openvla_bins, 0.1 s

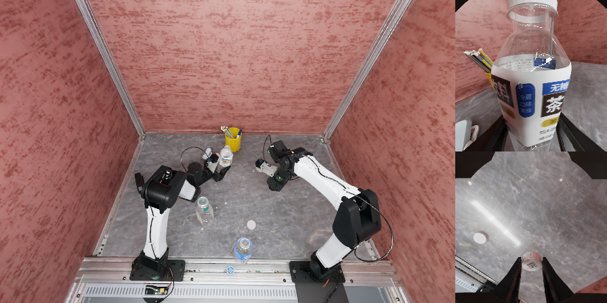R 203 150 846, -10 53 84, 65 -60 46, 29. L -18 58 963, 74 -45 50, 66 63 -41, 62. Camera 875, 2 -64 -77

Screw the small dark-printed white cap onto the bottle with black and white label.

124 118 125 132 123 126 0 130 128 128 130 127 131 59
